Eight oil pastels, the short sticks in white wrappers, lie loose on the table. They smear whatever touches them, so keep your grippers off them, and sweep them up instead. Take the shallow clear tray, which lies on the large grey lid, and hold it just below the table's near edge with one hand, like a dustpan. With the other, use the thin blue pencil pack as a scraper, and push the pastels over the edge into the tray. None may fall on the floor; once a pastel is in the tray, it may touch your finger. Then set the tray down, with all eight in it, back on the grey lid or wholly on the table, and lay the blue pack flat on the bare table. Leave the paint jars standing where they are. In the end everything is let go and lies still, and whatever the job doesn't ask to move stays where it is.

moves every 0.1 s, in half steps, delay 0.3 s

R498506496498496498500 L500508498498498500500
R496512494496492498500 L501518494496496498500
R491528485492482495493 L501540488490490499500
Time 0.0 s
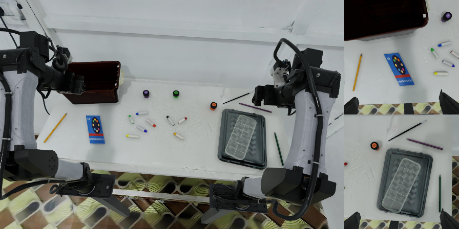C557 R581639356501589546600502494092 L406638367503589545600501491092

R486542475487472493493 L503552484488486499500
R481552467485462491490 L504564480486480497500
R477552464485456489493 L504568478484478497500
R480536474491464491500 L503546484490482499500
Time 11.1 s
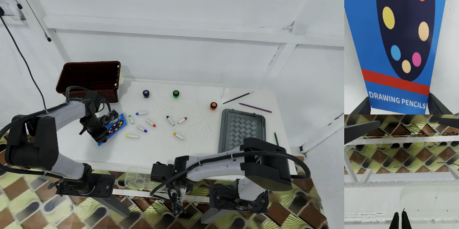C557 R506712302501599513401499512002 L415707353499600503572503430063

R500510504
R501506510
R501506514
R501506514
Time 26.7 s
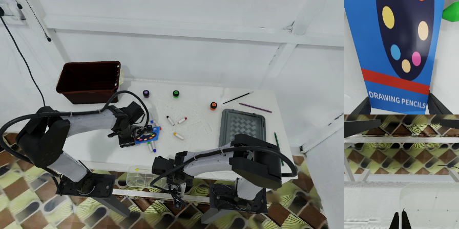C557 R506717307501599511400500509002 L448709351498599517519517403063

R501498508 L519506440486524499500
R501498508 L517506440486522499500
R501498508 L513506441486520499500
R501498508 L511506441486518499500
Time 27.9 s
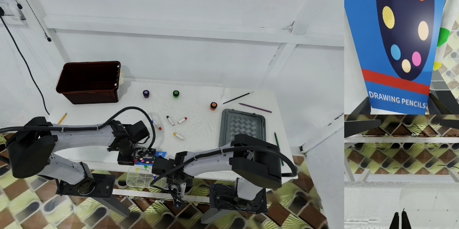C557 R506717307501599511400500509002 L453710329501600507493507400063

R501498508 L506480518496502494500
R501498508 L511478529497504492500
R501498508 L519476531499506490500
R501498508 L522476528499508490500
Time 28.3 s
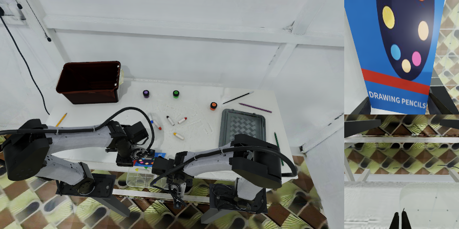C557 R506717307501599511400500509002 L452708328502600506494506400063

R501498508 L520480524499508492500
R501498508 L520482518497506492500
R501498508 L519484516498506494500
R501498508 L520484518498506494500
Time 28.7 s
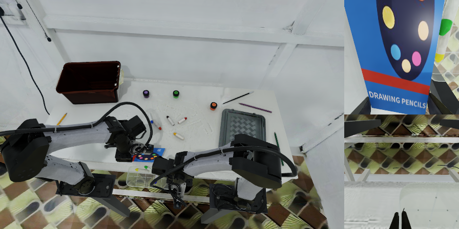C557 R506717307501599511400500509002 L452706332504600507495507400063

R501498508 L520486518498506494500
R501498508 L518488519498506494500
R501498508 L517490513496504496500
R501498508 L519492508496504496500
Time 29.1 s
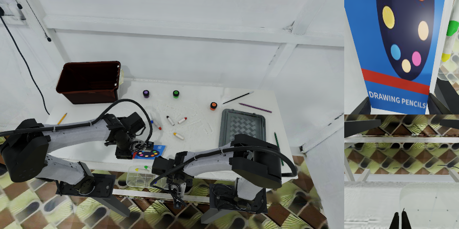C557 R506717307501599511400500509002 L452705335506599508495508401063

R501498508 L519492506496504496500
R501498508 L516494505496504496500
R501498508 L516494505496504496500
R501498508 L516494505496504496500
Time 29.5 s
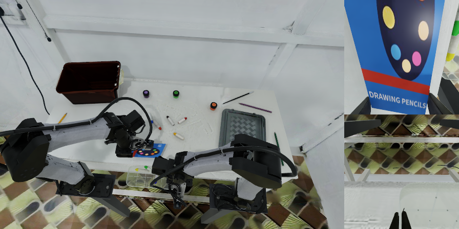C557 R506717307501599511400500509002 L452704336506599509494509401063

R501498508 L514494503496504496500
R501498508 L508496501
R501498508
R501498508
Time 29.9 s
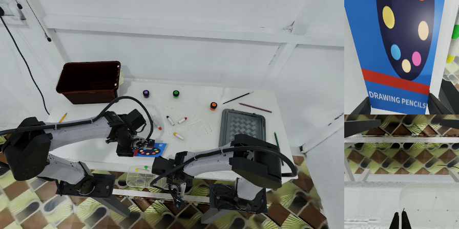C557 R506717307501599511400500509002 L454704337507599508493508401063

R501498508
R501498508
R501498508
R500498502 L497500514502494502500
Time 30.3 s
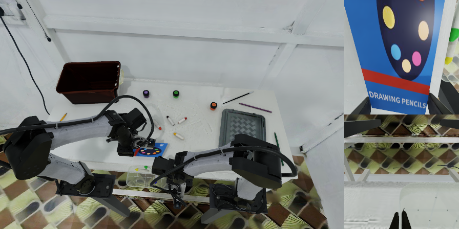C557 R506717307501599511400500509002 L454704337508599506492507401063

R500498498 L496500528502488502500
R501498486 L493498555506480501500
R500498476 L488498575508472503500
R502500472 L490498573508472503500
R513500469 L488498577510470505500
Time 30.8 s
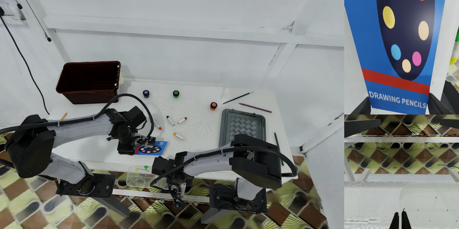C557 R506717307501599512400500509002 L454704340508600506496506400063

R525502464492500501499 L487498581510468505500
R535504459490500501499 L487498587512466505500
R551504458488500501499 L485498590512464505500
R563508457486500499499 L484498590512462505500
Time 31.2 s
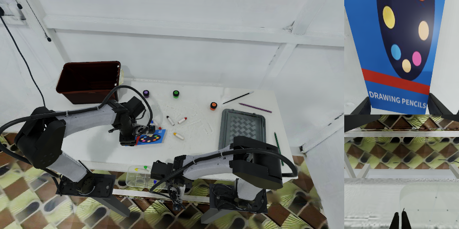C557 R506717307502598518400500509002 L453703351506599509509508401063

R567510456484500499499 L483498588512462505500
R569512456484498497499 L483498588511464507500
R569512458484498497499 L484500590511464507500
R565514458482496498499 L483500582509464507500
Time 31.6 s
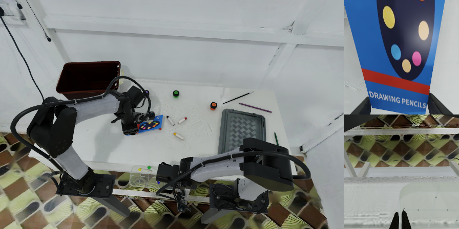C557 R511716306500598521401498510002 L451703365502599513526512404063

R555514465482496496499 L482504574507470507500
R548516470481496494499 L483506566502476506500
R542516472481496494499 L485508559502480506500
R538516471482498496499 L487508539502486506500
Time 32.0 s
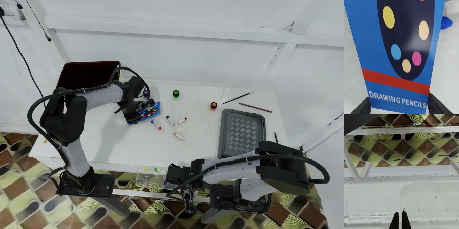C557 R518715306499598522401496511002 L450703380499599517541516410063

R536516473483498493499 L491508531500490504500
R534516477483498493499 L492508527498494504500
R532516477485498493499 L492506523500494504500
R532516477485498493499 L489506509500496504500
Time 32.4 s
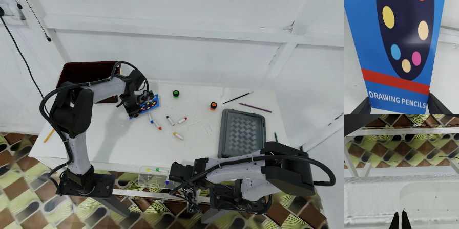C557 R520715306498598520401496510002 L449704388497598517547517413063

R532516477487498493499 L486504499502496506500
R532516475487498493499 L482502496503496508500
R532514475489498493499 L479504492503496508500
R532514475489498493499 L475504488503498508500
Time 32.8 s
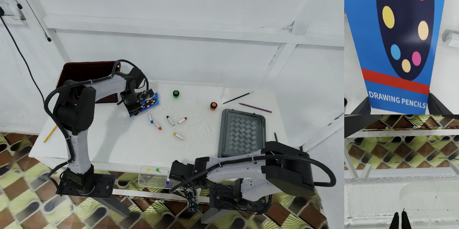C557 R520715306498598518401496510002 L449705391496599516549516414063

R522512478490498495499 L475504486503498508500
R512508481490498497499 L473502484503498508500
R506504481490498499499 L475496486505498508500
R501502484490498501499 L479492490507498507500
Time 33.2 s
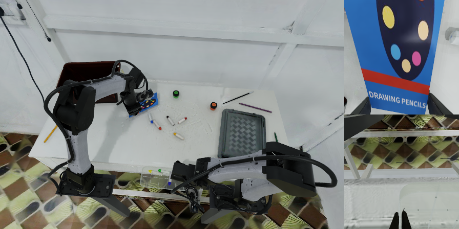C557 R522716305500598518401498510002 L448705391495599516549516414063

R499502486492498501499 L483490491506498505500
R497502488494498501499 L485492493506500505500
R497502490 L487492493504500506500
R497502492 L487494491504500506500
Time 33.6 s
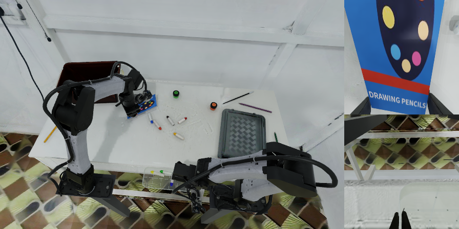C557 R524717305501599517401499511002 L446706390493599516549517415063

R498500494 L487494493504498504500
R498500496 L492494495
L494496499
L496498498
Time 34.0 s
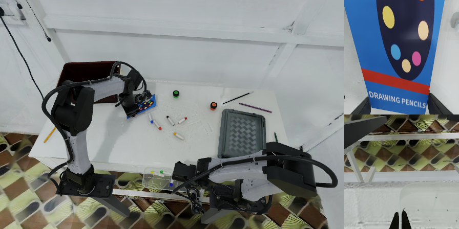C557 R524717304501599515401499511002 L445706389492598517549518415063

hold
hold
hold
hold
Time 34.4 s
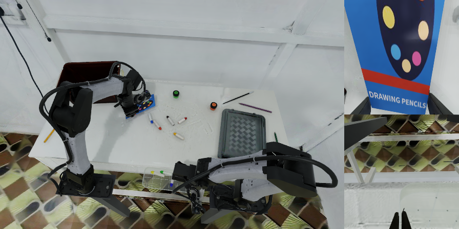C557 R524717304501599515401499511002 L444705389491598518549520415063

R498500504 L498504498
R499500506 L496506496
R499500514 L491512489
R498498520 L489518487
R500498518 L492516481
R497498516 L496514476498502500500
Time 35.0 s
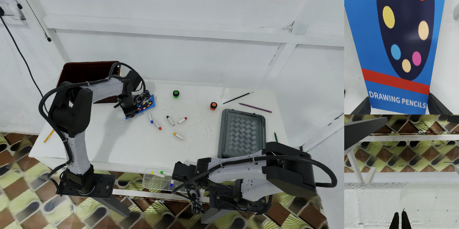C557 R524717304502599515401500510002 L444706389491598518549520415063

R495498514 L510508471500504500500
R495498512 L521504466500506500500
R493496511 L531502459500508500500
R493496511 L540502450498510498500
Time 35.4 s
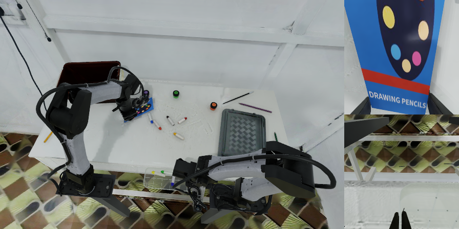C557 R525717305502599513400501508002 L442708385491598518550520415063

R493496511504504504499 L543502444498510498500
R493496511504504504499 L545502442496512496500
R493496509 L545504440496512496500
R493496509 L543504438494512497500
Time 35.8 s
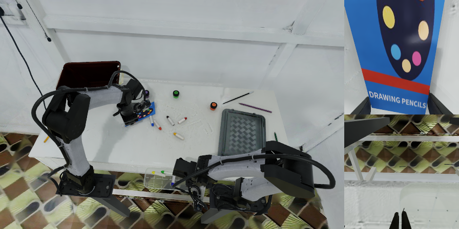C557 R525718306503599513400502508002 L445709379492598518546520413063

R493496507 L543506436494514497500
R495496506 L543506434492516495500
R495496506 L540506430490516495500
R495496506 L540506430490518495500
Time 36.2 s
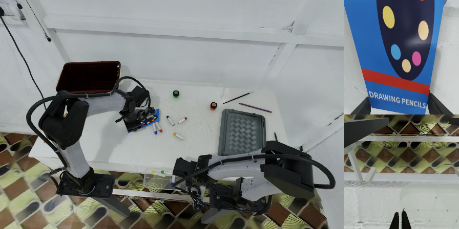C557 R525718306502599513400501508002 L450708370493598518539519410063

R497496506 L538506429490518495500
R497496506 L536506427490520495500
R497496506 L534506427488520497500
R497496506 L532506429488520497500
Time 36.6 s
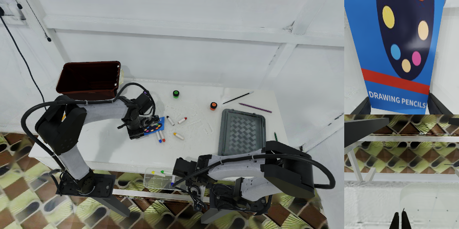C557 R525718306502599513400501508002 L456709361496599516531517406063

R497496506 L530508429488520497500
R497496506 L526508430488520499500
R497496506 L522508432488518499500
R499498506 L521506436488518499500
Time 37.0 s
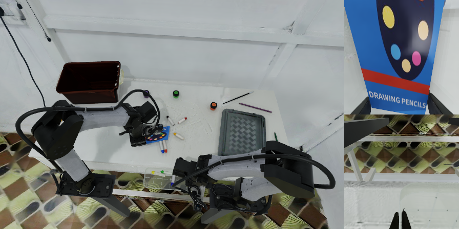C557 R525718306502599513400501508002 L460709351499599514521514403063

R498498504 L519506438488516499500
R498498504 L517506438488516499500
R498498504 L515508439488516501500
R498498504 L513508439488516501500
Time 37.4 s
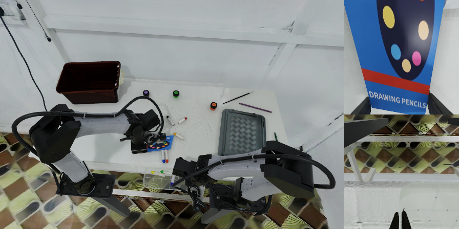C557 R525717306502599513400501509002 L463709343501599512511511401063

R500498504 L511506441488516501500
R500498504 L509506441488516501500
R498498504 L507504441488514501500
R500498504 L505504441488512503500
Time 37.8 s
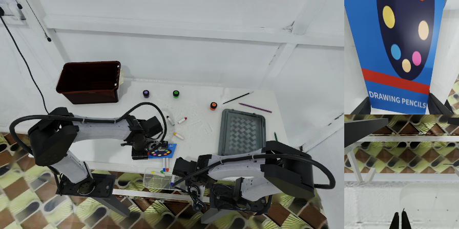C557 R525717306502599513400500509002 L466709335502600509502509400063

R500498504 L504500450490510501500
R500498504 L503496460490506501500
L500490482492504499500
L504484500494502497500
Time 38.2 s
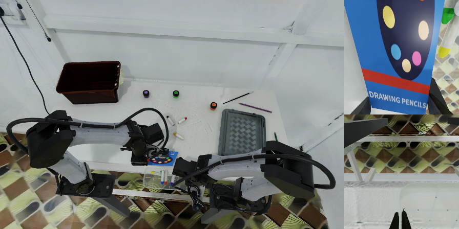C557 R525717306501599513400500509002 L467709329503600506495507400063

L507482515496502494500
L508480527498504494500
L514478529498504494500
L520476526499506492500
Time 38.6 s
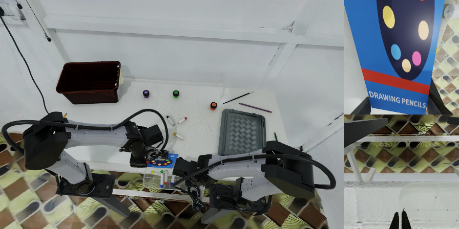C557 R524717306501599513400500509002 L466708327504600505494505400063

L522478524499506492500
L519484514498506494500
L521484514498506494500
L521484514498506494500
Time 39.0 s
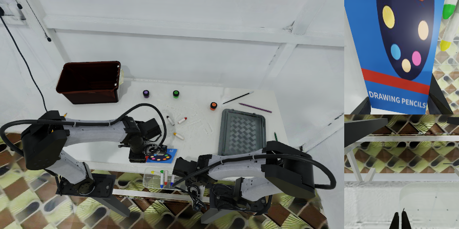C557 R524717306501599513400500510002 L465706332505600506495506400063

L520484518498506494500
L520486518498506494500
L519488512498506496500
L519492506496506496500
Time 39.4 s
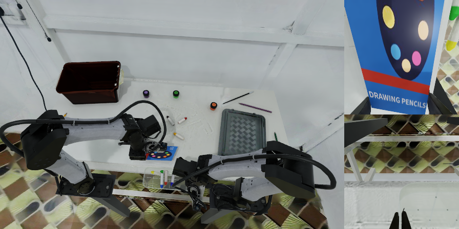C557 R524717306501599513400500510002 L466705334506600507495507400063

L518492504496504496500
L516494503496504496500
L516494503496504496500
L518494502496504496500
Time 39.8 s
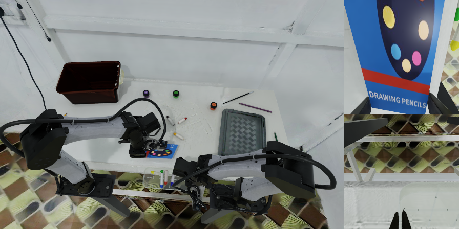C557 R524717306501599513400500510002 L466704336507599507494508400063

L514496501
L508500497
L502502498
hold
